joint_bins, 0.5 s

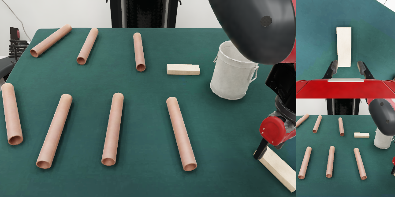R joints 6 3 4 24 -6 66 80, 801 247 39, 0 0 -100, 48 -88 0, 41. Camera 1063 0 404, -73 3 -68, 0 100 3

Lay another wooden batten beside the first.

128 138 130 116 126 130 128 110
